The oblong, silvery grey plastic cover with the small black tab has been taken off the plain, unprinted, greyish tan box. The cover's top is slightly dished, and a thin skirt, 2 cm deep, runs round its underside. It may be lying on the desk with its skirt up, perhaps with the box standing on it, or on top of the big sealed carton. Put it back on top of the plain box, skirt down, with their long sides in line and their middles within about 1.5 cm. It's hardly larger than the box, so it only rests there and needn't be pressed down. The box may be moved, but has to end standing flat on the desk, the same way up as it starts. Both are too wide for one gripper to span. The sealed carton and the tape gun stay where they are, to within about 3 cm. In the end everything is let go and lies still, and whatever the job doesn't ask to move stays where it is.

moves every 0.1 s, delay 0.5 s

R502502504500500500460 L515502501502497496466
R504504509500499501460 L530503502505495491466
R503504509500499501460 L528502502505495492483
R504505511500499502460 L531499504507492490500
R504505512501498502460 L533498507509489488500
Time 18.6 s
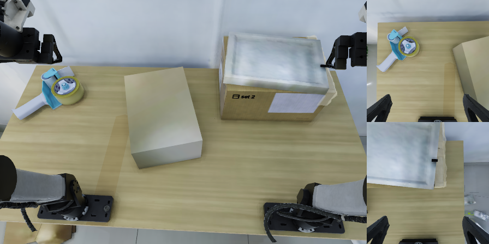C558 R594599348503589546600501491093 L415599357502589546600500496094

R505505513502498502475 L542502507509489486500
R505506515501498502493 L543501507510487484500
R505507515501497502500 L542499509511485484500
R505507516501497502500 L541499511511484483500
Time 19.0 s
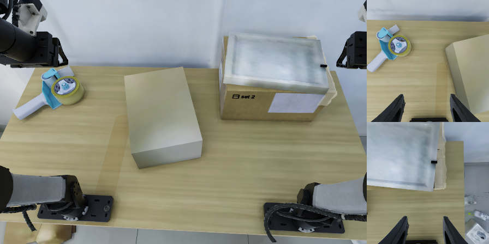C558 R594599350503589545600501491035 L423601356506588547600494498060

R503504511502498501500 L526496511509487488500
R503503511502498501500 L525497512509486487500
R503504511501497502500 L529497512510486487500
R504506514501497502500 L539501509510487485500
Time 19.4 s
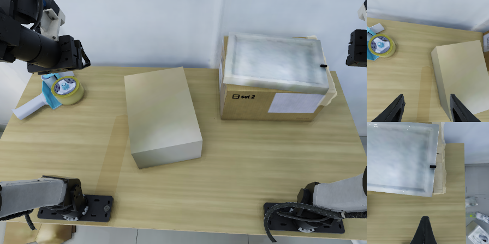C558 R596601353501589546600503491000 L437604356514584552598482503060

R505507516501497502500 L542500509511486484500
R505505516502497502500 L540499511512484482500
R505504515503497502500 L539497512512483482500
R506504516503497502500 L539497513512483481500
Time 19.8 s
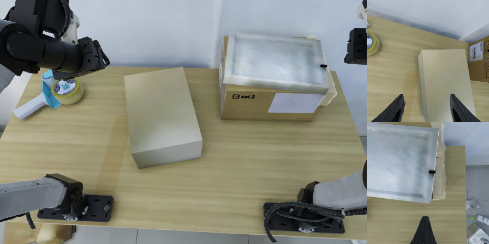C558 R597603356500588547600504492000 L448606357518579558595470511060

R505504516502497502500 L539497514512483481500
R505505516502497502500 L538501513511483482500
R505505516502497503500 L538502513511483482500
R506502517503497503500 L539501512512483481500
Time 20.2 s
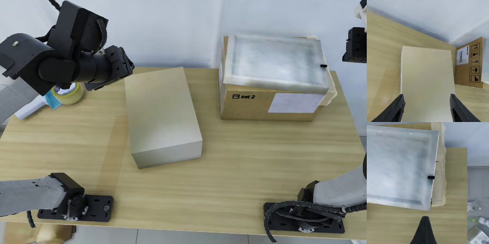C558 R599605360498588547600506493000 L462610357523573564590459516060

R505501516503497502500 L535499512512484482500
R505501518504497502500 L535500511512484481500
R505500518505496502500 L536500511512484480500
R505498517505497502500 L531500510511485482500
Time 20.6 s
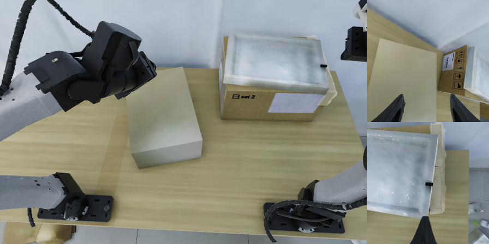C558 R601608364495588547599509494000 L476613358525564572580445521060

R506500518504497503500 L533502509511485480500
R506501519504496503500 L534502509512484479500
R505499517504496502500 L527501507510486482500
R505501517504496503500 L527503507511486481500
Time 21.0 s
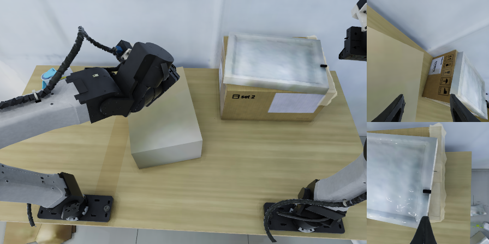C558 R602611368492588547599511495000 L488617359525554580569432525060

R505501519505496503500 L528502507512484478500
R507503521506496505500 L532505507513483476500
R507505521505495505500 L531507505512483476500
R505502517505496504500 L520497506511486480500
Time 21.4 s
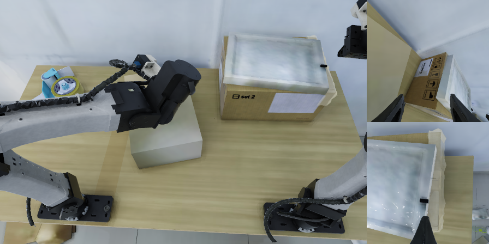C558 R604613372489587548599514496000 L500621360523544587555420525060

R504500516505495504500 L516489506511487478500
R502500514506495504500 L514487506511487479500
R503501514505495504500 L515492505510488480500
R502500511504496503500 L511495502508491486500
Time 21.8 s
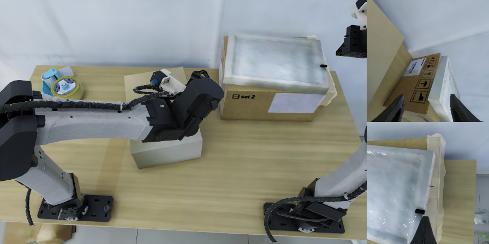C558 R606617377485586549598518498000 L510627361519533593539411524060

R501501509503497503500 L507496502506492488500
R501500507503497502500 L506495502506493490500
R501500507503497501500 L508497502505494490500
R501502506503497501500 L508502501505495492500
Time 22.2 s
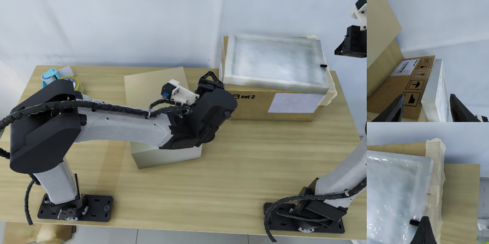C558 R608619380481584551598522501000 L516629363512522597521404519060

R501505506502498502500 L508502501504495492500
R501507505502498502500 L508501501505495492500
R501508504500498502500 L507499501504496493500
R500507502 L505498500503497495500
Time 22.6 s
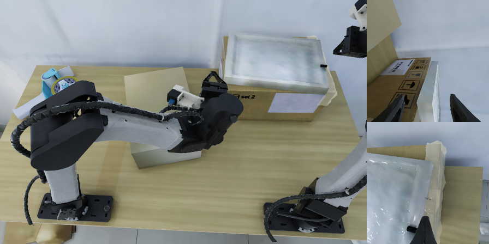C558 R608620382478583552597524503000 L518630364508515599510402515060

R500505502 L503496499502498497500
R499503501 L503496499501498498500
R499502501 L503497499
R499502501 L504498498
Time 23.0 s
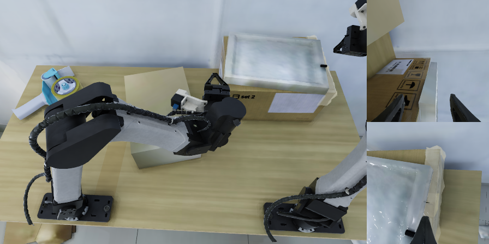C558 R609620383478581554597523504000 L520632365505512599504401512060

R500502501 L503501498
L501504498
L500504500
R499498500 L499502501
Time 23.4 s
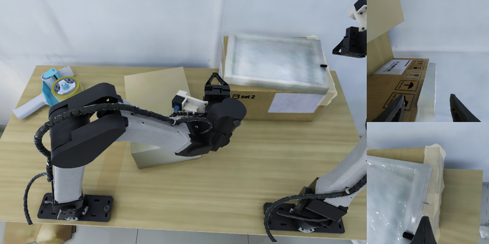C558 R609621384478582553597524504000 L520631365503510599501401510060

R499498500
R500498500
R500498500
hold
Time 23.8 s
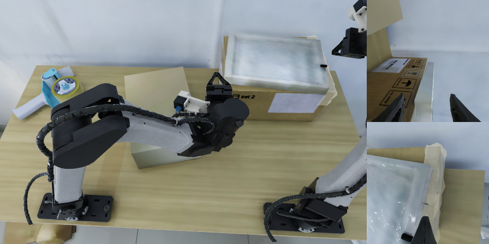C558 R609622384476582553597525505000 L521631364503509600500400509060

R500498500
hold
hold
hold
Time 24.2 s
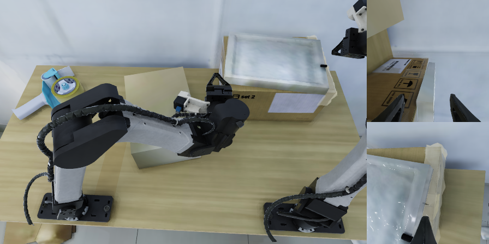C558 R609622384476581553597525506000 L521631364502510599501400510060

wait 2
R499509500 L500500502
R499518501 L500501504
R494525501 L500501505500499499500
R489527502 L501502506
R480516504 L500503508
R471503506504501499500 L499504508500498500500
R465494506505502498500 L499504508
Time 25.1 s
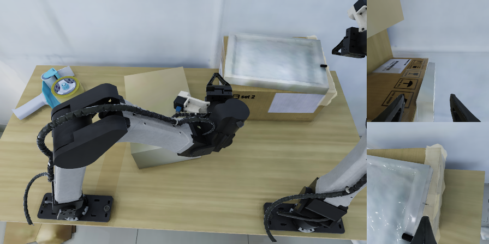C558 R609623384476581553597525506000 L521631364502510599501400510060

R465490504505503498500 L500503508
R477492503503503498500 L499502505
R481495503502504498500 L499501505
R484497502502504498500 L500501505501499499500
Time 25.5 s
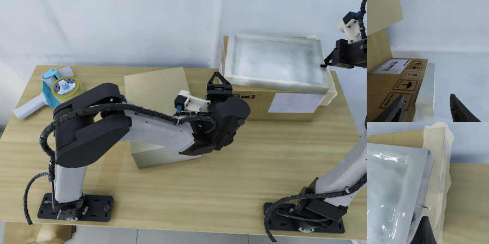C558 R605632384473583550596527506000 L521631366501510600500400510060

R481498501502504498500 L500501506
R485496499502503499500 L500501505
R489495500503503499500 L500501504
R491495500503503498500 L500500504
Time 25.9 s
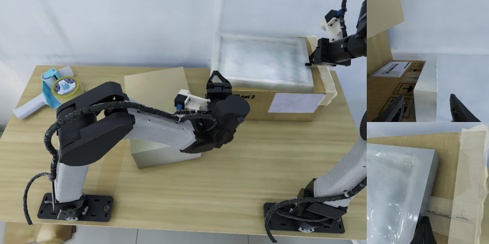C558 R594631385473582551596527508000 L521632368500510600501400510060

R490496500502503498500 L500500504
R489496500502502498500 L500500504
R490496500502503498500 L500500504
R491496499502503498500 L501500503500500501500
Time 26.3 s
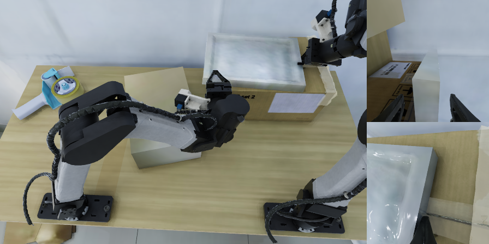C558 R589631385473582551596527507000 L521633369499510600500400509060

R491496499503503499500 L501501503
R493496499503502499500 L501501503
R497496499503502499500 L500503503
R498495499503502498500 L500502502
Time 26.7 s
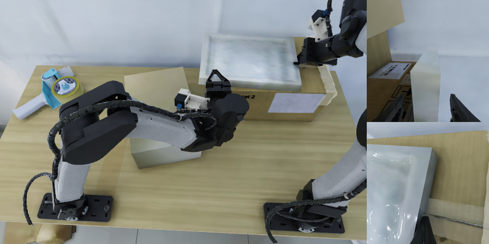C558 R586631386474582551596527507000 L520633369499509600499400509060

R499495499503502498500
R499496499502502498500
R499496499502502498500
R499496499
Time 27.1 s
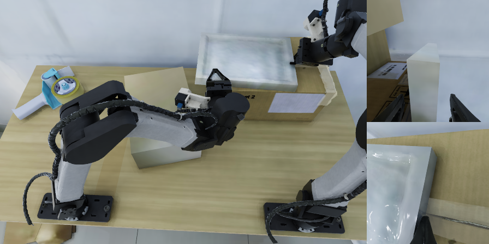C558 R583631386474582551596527506000 L521632370498509600498400509060

R500497500
hold
hold
hold
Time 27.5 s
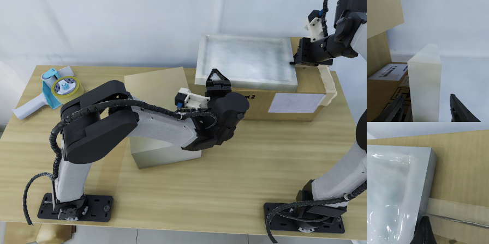C558 R583631386475582552596526506000 L520633370498509600500400509060

hold
hold
hold
hold
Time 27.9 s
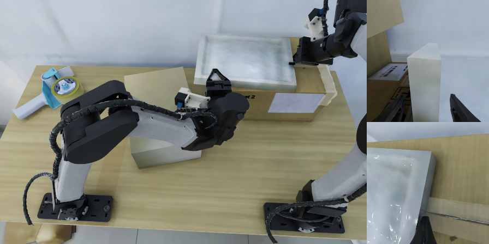C558 R583630386476581553597525505000 L520633370498509600500400509060

hold
L499501497500496500500
L499501495500492499500
L498502495500493500460
L495505495499494501460
L494507494499496502460
L496505495500497501474
L496505495500497502475
L496505495500498502475
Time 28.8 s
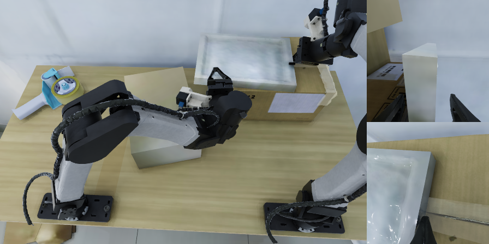C558 R583630386477581554597525505000 L521632371496509600498400509051

L497505496
R506493498499501499500 L497504498
R513486497499502497500 L498504499
R520472494498503494500 L498498499
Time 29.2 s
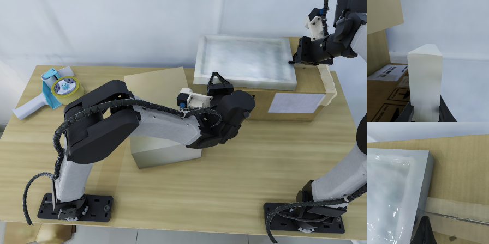C558 R583630386477581554597525505000 L521632370494509599498400509026

R523461493498504492500 L498491499
R522467491497503492500 L498490499
R519471481494504492540 L494475499501500501490
R516473472491504492540 L491460499502500501490
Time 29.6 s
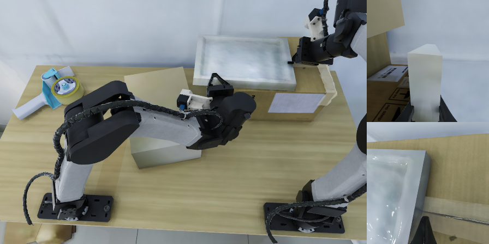C558 R583629385477582553597525504000 L520632369492509599498400509026

R514470464492505492540 L484458499503505501490
R513469459493505491540 L479461500503511499490
R510477462494504493540 L482469501503512498490
R509477458495503493527 L481472504503516496490
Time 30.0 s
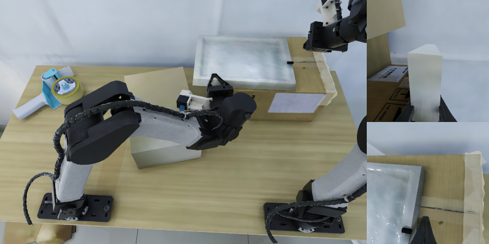C558 R587617385483582555598519502007 L520632369492509599498400509026

R509477456497503493511 L479472504503520494490
R508481460497503494500 L480473503503519494490
R509482457498503494500 L479470503504522493490
R509487455497502494500 L478472501504524493490
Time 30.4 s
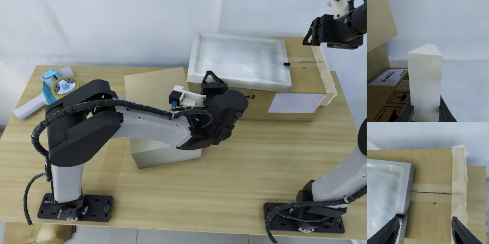C558 R590609378490586550599513497074 L515627368495509599504401509026

R508492460497502495500 L481477500504522494490
R508495457496502496500 L480474500505523493490
R507497456496502496500 L479475498506525493490
R508499460495502496500 L480478496506524494490
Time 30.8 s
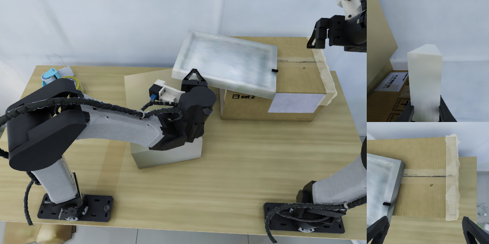C558 R590603368495587549599508495093 L505626369508511599506401510026

R505500471496501497500 L478477496507524494490
R504501483497500498500 L480477495507527494490
R504504491497500498500 L482479493507526494490
R504504493497500498500 L480480492508527495490
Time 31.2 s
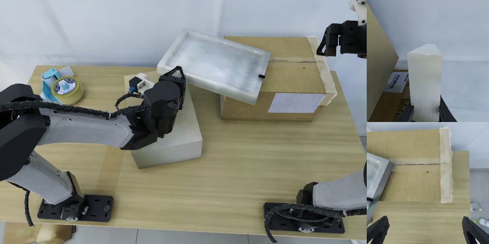C558 R592599357499587549600505492093 L494626370523513596507401512026

R504503494 L482484490508529496490
R504502494 L485486488508529497490
R503502495 L483485487509529497490
R502501496 L485485485511532497490
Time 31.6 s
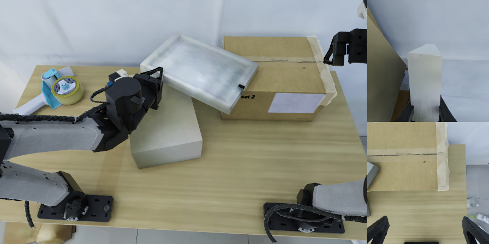C558 R592598350502588548600503491093 L480627371537515592507401513026

R501500498 L490484483511530497490
L489486484512531498490
L492488483513531499490
L492489484513530499490
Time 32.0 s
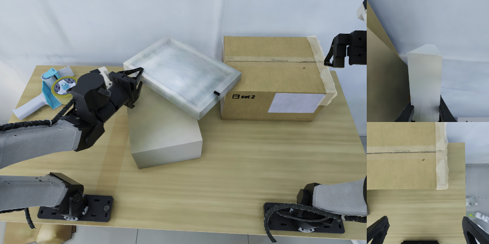C558 R593598349502589546600502491093 L467630373551516585506401515026

L494486485514526499490
L499481486516522500490
L500479489517518501490
L500480492517515501490
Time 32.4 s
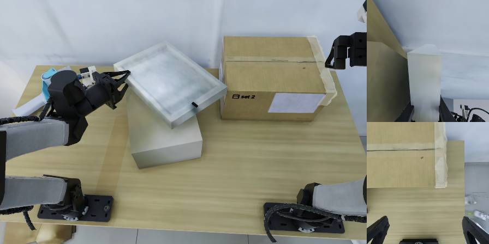C558 R593599348503589545600501491093 L458633373566516574505401516026

L498481495516512501490
L498482496515511501490
L497481496514510502490
L496482497514510502490
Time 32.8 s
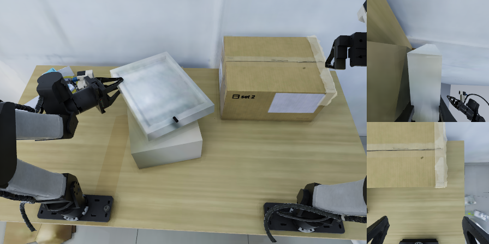C558 R593599348503589545600501491093 L453638371577515562504402518026

L496484497513509502490
L499486497511508501490
L501485496511507501490
L502483497511506501490
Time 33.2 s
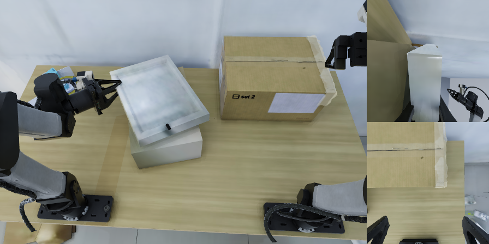C558 R593599348503589545600501491093 L451639370581512557504401515026

L501482497512506502490
L501482498512505502490
L501482498511505502490
L501484498510504501490
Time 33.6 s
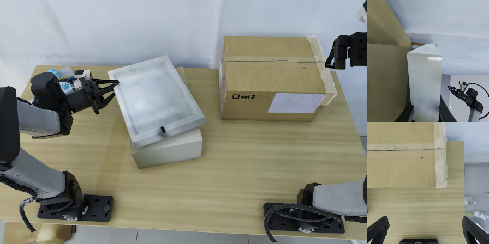C558 R593599348503589545600501491093 L449640370583511555505401513026

L501487498508503501490
L501491498506502501490
L500494499503501500490
L500497500
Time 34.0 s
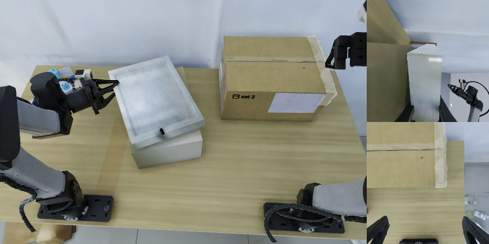C558 R593599348503589545600501491093 L450639370584510553505401511026

hold
hold
hold
hold
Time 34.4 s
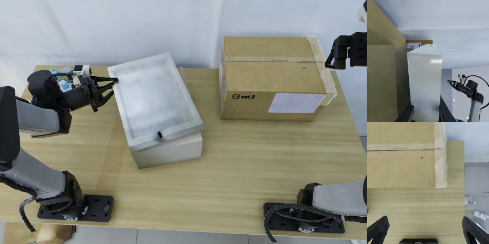C558 R593599348503589545600501491093 L450635369586507551506400503026

hold
hold
hold
hold
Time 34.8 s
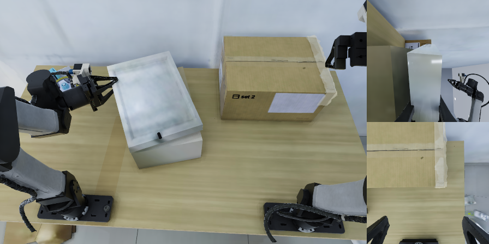C558 R593598348503589546600501491093 L450635369586506550507400501026

hold
hold
hold
hold
hold
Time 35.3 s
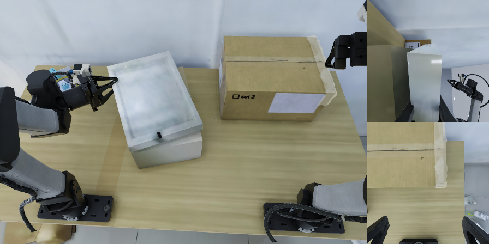C558 R593598348503589546600501491093 L450635369586506550506400502026

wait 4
L500508498500499499490
L501516495500498498490
L501524495499498498490
L501526494
L500516497
L500510497504499500490
L500504497504500500490
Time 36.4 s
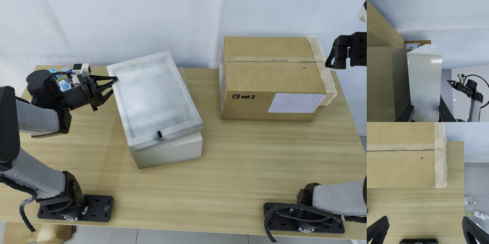C558 R593598348503589546600501491093 L450635369586506551506400502026

L501502497
L501501496501500500531
L501502496500500500531
L501503496500500500524
